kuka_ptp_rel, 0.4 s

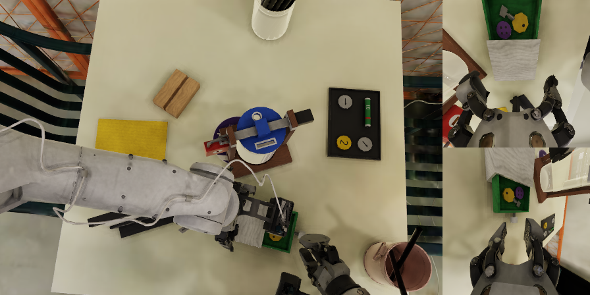R joints 9 -32 -86 -133 -96 52 35, 217 -203 57, 64 41 -65, 74 -11 66, 37. L joints 3 -77 23 -101 21 -8 -51, 263 -51 67, -5 -26 -97, -98 19 0, 120. Camera 215 -20 915, 23 2 -97, 7 -100 0

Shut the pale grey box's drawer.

R: PTP_REL {A1 -4.20, A2 4.94, A3 4.30, A4 1.18, A5 -3.28, A6 -2.85, A7 0.43}
R: GRIP(37.6)
L: GRIP(119.9)
